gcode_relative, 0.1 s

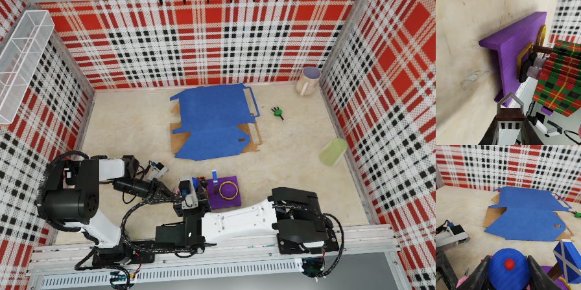R 169 68 175, 98 4 -21, 6 -99 12, 41. L 168 155 56, -20 -86 -47, -1 -48 88, 25. Camera -111 3 874, 51 -3 -86, -6 -100 0

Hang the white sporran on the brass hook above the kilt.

T1 G91 G1 X2.0 Y-1.2 Z0.9 A0.2 B-0.1 C0.0 S26.6
T2 G91 G1 X0.0 Y0.0 Z0.0 A0.0 B0.0 C0.0 S12.0
